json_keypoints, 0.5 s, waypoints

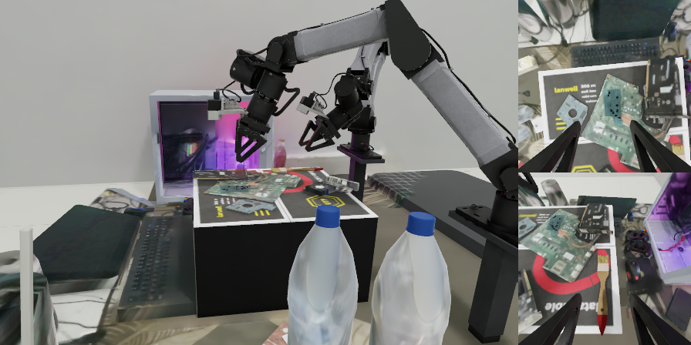R 235 -177 291, 77 -1 -64, -1 -100 0, 65. L 453 9 316, 42 -5 -91, -8 -100 2, 70. Camera 543 806 507, -16 -94 -29, -99 16 1
{"right": {"points": [143.0, -175.5, 367.5, 235.7, -134.4, 290.6, 234.6, -219.5, 290.8]}, "left": {"points": [402.4, 15.8, 424.7, 449.4, -35.6, 317.1, 456.6, 54.2, 315.0]}}

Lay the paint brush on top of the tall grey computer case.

{"right": {"points": [142.8, -175.6, 367.2, 235.5, -135.2, 290.3, 234.4, -219.0, 290.5]}, "left": {"points": [412.6, -7.9, 405.4, 458.5, -55.0, 295.5, 464.4, 34.2, 296.1]}}
